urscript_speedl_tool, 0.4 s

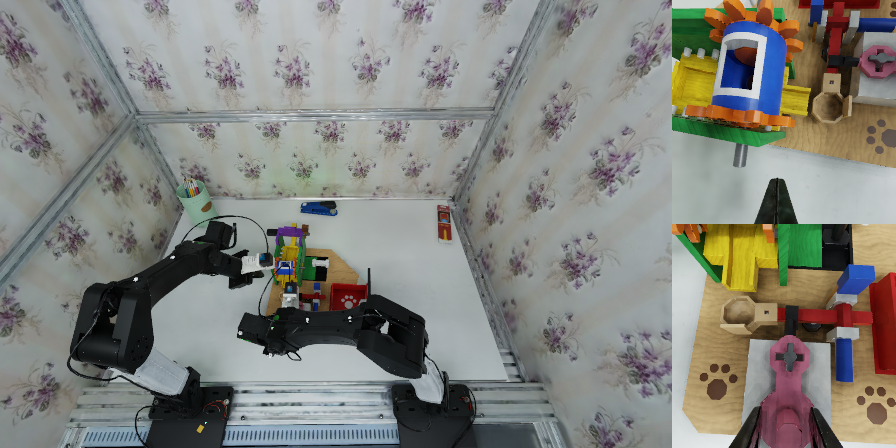R -118 812 324, 2 80 59, 100 -1 -2, 32. L -232 781 447, 53 82 21, 13 17 -98, 0. Camera 887, 0 77 64, 100 0 0

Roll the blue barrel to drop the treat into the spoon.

speedl(in_tool([0.000, -0.001, -0.001, 0.00, 0.00, 0.00]), a=5) # right
rq_move(162) # right
speedl(in_tool([0.000, 0.000, -0.001, -0.01, 0.01, 0.00]), a=5) # left
rq_move(255) # left
